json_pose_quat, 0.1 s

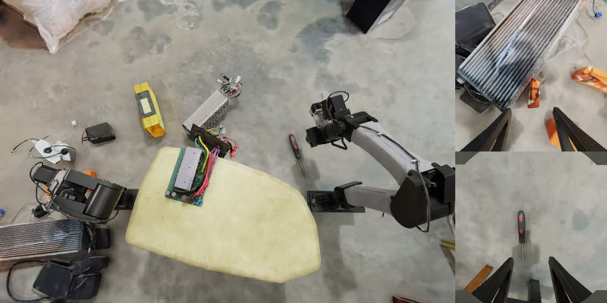R 237 -325 160, 21 6 -98, 26 -96 0, 58. L -31 597 102, -39 43 -81, 75 66 -2, 66. Camera -76 2 985, 29 1 -96, 1 -100 -1
{"right": {"position": [0.237, -0.325, 0.160], "rotation": [0.014, -0.985, -0.132, -0.109], "gripper": 0.058}, "left": {"position": [-0.031, 0.597, 0.102], "rotation": [0.281, -0.394, -0.867, -0.118], "gripper": 0.066}}

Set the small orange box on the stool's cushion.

{"right": {"rotation": [0.013, -0.985, -0.132, -0.110], "gripper": 0.059}, "left": {"gripper": 0.064}}
